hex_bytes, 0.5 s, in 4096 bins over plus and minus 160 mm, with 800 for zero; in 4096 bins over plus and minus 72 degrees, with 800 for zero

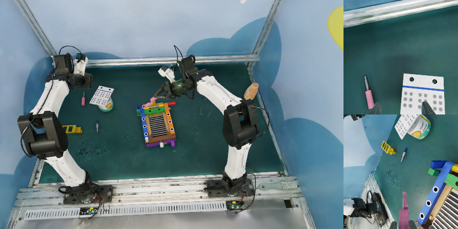R -61 720 554, -86 51 -3, 44 77 47, 10. L -400 741 671, 8 71 70, 99 3 -15, 39. Camera 946, 0 84 54, 100 0 0

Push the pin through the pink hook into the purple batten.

8037FB800800800800FFF48F44FAF58BD7126CB891
